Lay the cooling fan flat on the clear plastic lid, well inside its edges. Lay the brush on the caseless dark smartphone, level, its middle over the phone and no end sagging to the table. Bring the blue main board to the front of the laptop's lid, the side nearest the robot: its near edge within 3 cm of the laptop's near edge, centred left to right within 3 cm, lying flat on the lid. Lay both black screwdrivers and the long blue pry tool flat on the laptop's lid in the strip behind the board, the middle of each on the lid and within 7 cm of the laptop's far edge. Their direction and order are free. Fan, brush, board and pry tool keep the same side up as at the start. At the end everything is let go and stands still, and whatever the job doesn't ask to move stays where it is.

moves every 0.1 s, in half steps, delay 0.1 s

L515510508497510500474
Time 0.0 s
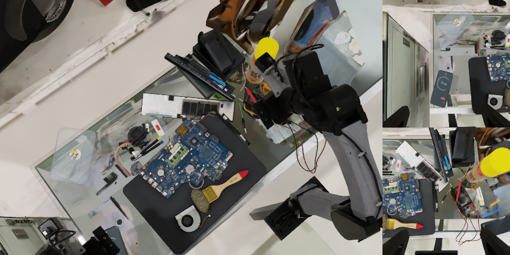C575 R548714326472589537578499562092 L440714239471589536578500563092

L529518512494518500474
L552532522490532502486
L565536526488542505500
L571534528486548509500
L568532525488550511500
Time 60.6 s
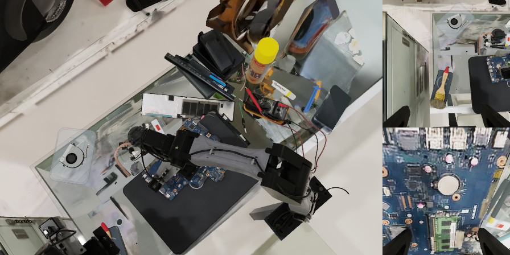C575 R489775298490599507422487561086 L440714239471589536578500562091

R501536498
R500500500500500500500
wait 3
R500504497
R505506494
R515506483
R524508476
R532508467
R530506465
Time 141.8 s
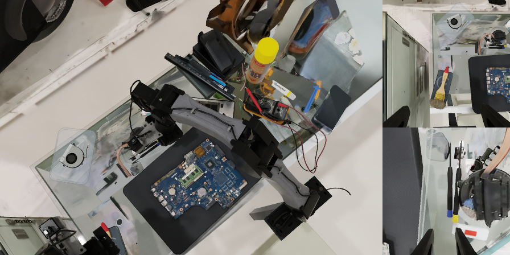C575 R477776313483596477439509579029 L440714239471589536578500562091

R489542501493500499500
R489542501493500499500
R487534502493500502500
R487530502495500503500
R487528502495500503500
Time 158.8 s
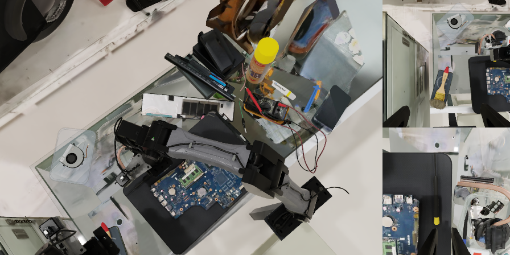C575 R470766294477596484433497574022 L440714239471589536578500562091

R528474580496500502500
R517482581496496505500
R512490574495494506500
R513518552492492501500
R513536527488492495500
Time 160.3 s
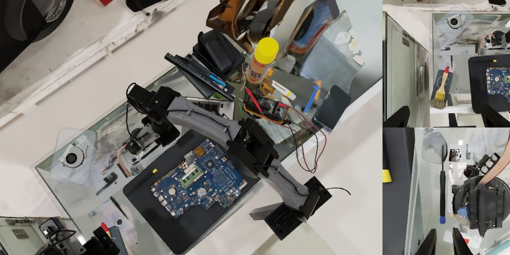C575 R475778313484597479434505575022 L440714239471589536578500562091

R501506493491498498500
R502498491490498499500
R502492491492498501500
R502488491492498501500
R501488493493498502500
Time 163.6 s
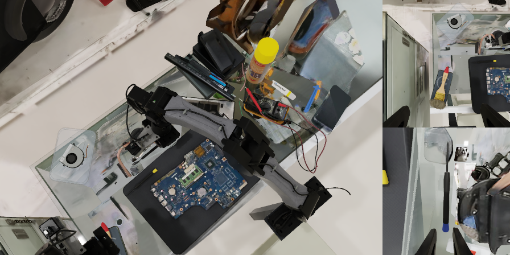C575 R475782312487596474434511574022 L440714239471589536578500562091

R506520500497502495500
R506520500497500495500
R504518498
R504516498498500496500
R506518500497500495500
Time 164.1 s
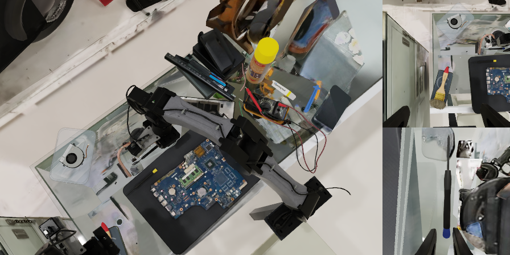C575 R476785312489596473434513574022 L440714239471589536578500562091

R507524498497500495500
R508528497495500493500
R500500500500500500500
hold
hold
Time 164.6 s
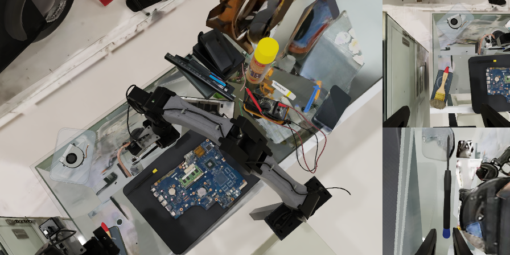C575 R476785312489595472434514574022 L440714239471589536578500562091

hold
R500502500500500500495
R500502500500500500495
R500502500500500500490
R500502500500500500491
R500502500500500500493
R500502500500500500495
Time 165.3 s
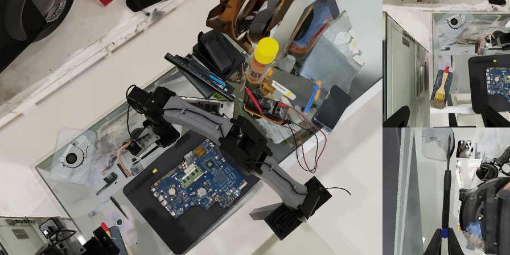C575 R476785312489595472434514574008 L440714239471589536578500562091

R500502500500500500495
R500502500500500500495
R500502500500500500495
R500502500500500500505
hold
hold
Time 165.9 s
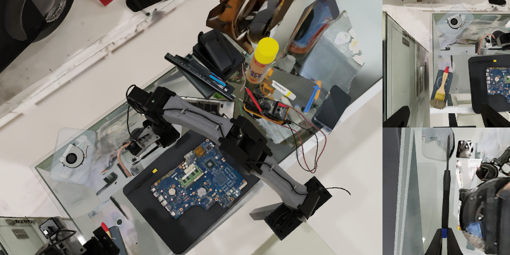C575 R476785312489595472434514574008 L440714239471589536578500562091

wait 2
R500488500500502500500
R500476500500504500500
R500458500
R499438502500508500500
R499414502500508500500
R504400498500506500500
R524396494502504501500
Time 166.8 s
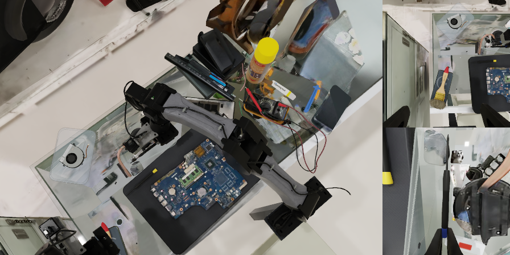C575 R474777313486596474434511575008 L440714239471589536578500562091

R543400490502502501500
R573430490503498503500
R590442494509494508500
R592458498512490513500
R562484512518488521500
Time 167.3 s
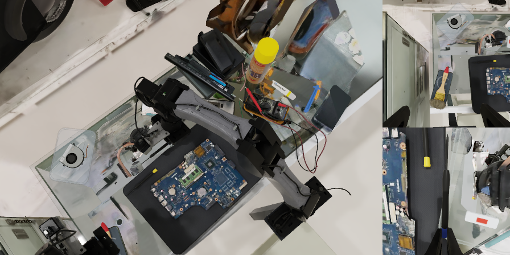C575 R487769310490595471435516574008 L440714239471589536578500562091

R538504517520488523500
R523512520521488521500
R510504522520492520500
R496496523520494520500
R490490523518496516500
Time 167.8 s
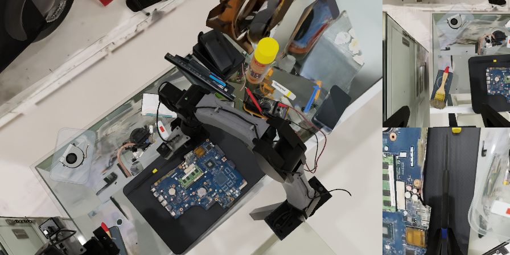C575 R497776309487595472430511571008 L440714239471589536578500562091

R488490519517498515500
R491488516514500512500
R495486514513500509500
R495488514512500508500
R497494513512500508500
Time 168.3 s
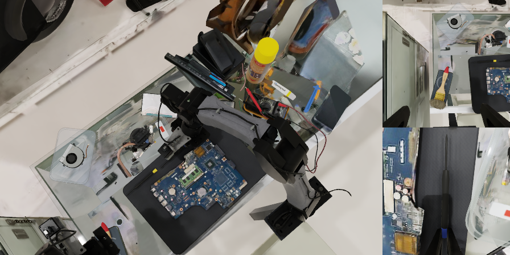C575 R496778310484595474429507570008 L440714239471589536578500562091

R495500514512500508500
R495504514510500506500
R497502513510500506500
R498502511509500505500
R498502511509500505500
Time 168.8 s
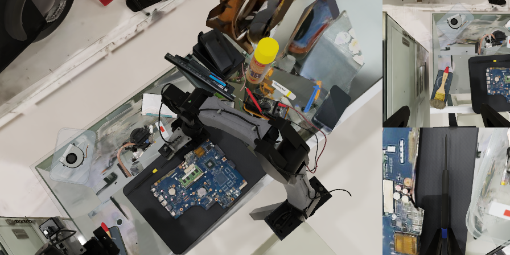C575 R496778310483595475429506570008 L440714239471589536578500562091

R498502511509500502500
R498502511509500502500
R498502511509500502500
R498502511509500502500
R498502511509500502500
R498502511509500502514
R498502511509500502509
R498502511509500502500
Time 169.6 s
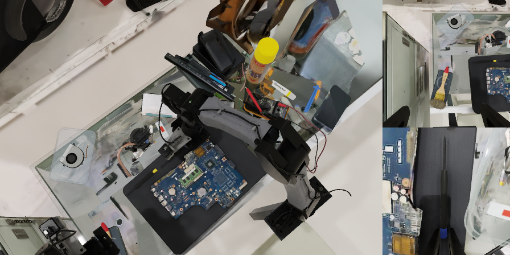C575 R496778311482595476429504570015 L440714239471589536578500562091

R501500511507500501500
R501500508507500501500
R501500508507500501500
R501500508507500501500
R501500508507500501500
R501500508507500501500
R503474508506500500500
R505446507
R509416511507506501522
R518386510507512501522
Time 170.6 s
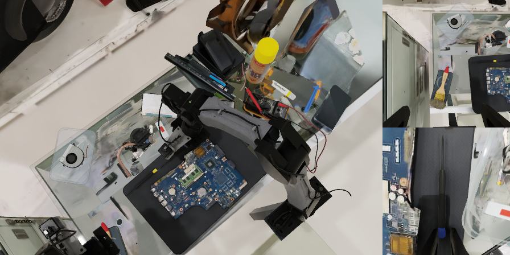C575 R495777311482596477429503570022 L440714239471589536578500562091

R543394509504528498511
R566410507503542497500
R580436506501554496500
R588462500498558493500
R581472502499560492500
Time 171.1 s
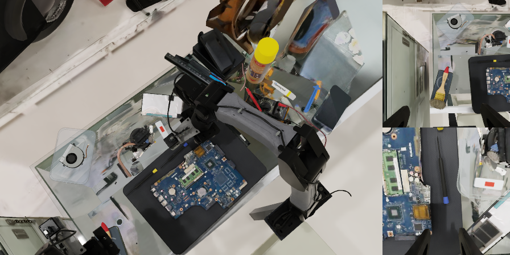C575 R503765314478596483443501582038 L440714239471589536578500562091

R571472510502560494500
R566470516507560498500
R568470517506562500500
R568470517507562501500
R566470518508560499500
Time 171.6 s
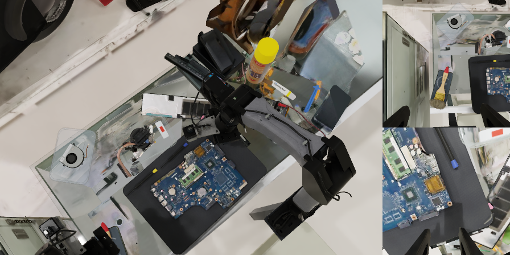C575 R519764314478597488474506596038 L440714239471589536578500562091

R566472518508560499500
R566474518507560498500
R568476520507560498500
R568476520507560498500
R569478518507560498500
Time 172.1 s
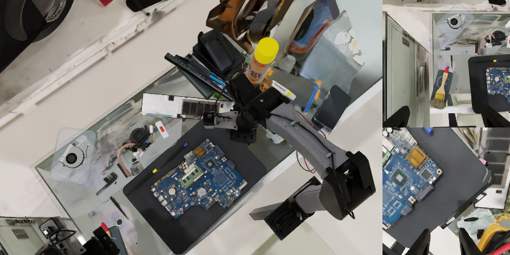C575 R533762316478597497509505599038 L440714239471589536578500562091

R568478520507560498500
R568480520505560497500
R569482521505560497500
R569486521505560497500
R571486520504560495500
